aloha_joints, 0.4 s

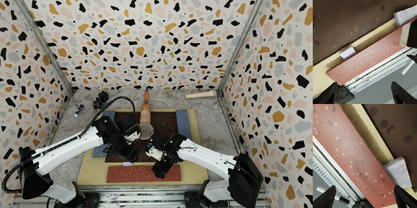R joints 51 78 54 -61 -11 -2, 123 -99 107, -9 19 -98, 80 -58 -19, 89. L joints -53 88 81 -76 9 -25, 155 57 184, -6 -19 -98, -48 -86 20, 81. Camera -125 -61 897, 64 -2 -77, -2 -100 1
[-0.929, 1.533, 1.409, -1.321, 0.156, -0.432, 0.86, 0.889, 1.359, 0.948, -1.057, -0.194, -0.027, 0.94]

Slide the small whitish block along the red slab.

[-0.751, 1.744, 1.299, -1.336, 0.217, -0.760, 0.80, 1.011, 1.298, 0.849, -0.776, -0.214, -0.465, 0.96]
